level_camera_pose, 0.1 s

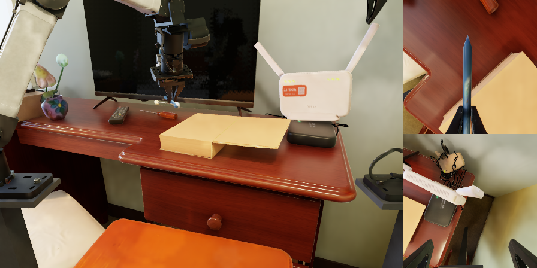R 453 -49 671, 2 87 49, 100 -1 -3, 93. L -90 154 739, -10 94 34, 93 -3 37, 11. Camera 273, 0 34 94, 100 1 0
R613488418502587549600499497093 L478538435490594534593497537011

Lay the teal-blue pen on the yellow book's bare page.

R613488418502587549600499497094 L485542432491594533597501524000
